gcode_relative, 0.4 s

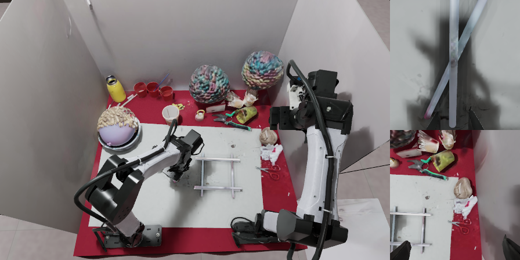R 281 -279 307, 48 -1 -88, -2 -100 0, 92. L 226 76 29, 8 12 -99, 83 -56 0, 26. Camera -96 5 931, 49 -1 -87, -3 -100 -1

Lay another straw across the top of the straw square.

T1 G91 G1 X0.0 Y0.0 Z0.0 A0.0 B0.0 C0.0 S91.8
T2 G91 G1 X0.2 Y0.0 Z-0.4 A0.3 B0.2 C-0.3 S25.5
